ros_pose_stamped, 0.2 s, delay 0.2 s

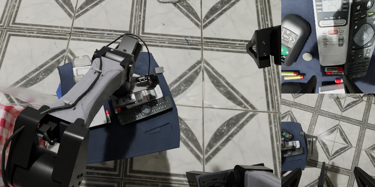R 283 -275 321, 48 -2 -87, 1 -100 3, 92. L 313 54 38, 0 2 -100, -99 -13 0, 48. Camera 97 31 716, 31 -5 -95, -17 -98 0
right_pose: {position: {x: 0.2833, y: -0.2753, z: 0.3208}, orientation: {x: 0.968, y: 0.010, z: 0.250, w: 0.013}}
right_gripper: {position: 0.0920}
left_pose: {position: {x: 0.3130, y: 0.0538, z: 0.0381}, orientation: {x: -0.752, y: 0.659, z: 0.007, w: 0.005}}
left_gripper: {position: 0.0481}

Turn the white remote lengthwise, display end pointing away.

left_pose: {position: {x: 0.3081, y: 0.0598, z: 0.0231}, orientation: {x: -0.757, y: 0.653, z: -0.016, w: 0.034}}
left_gripper: {position: 0.0478}
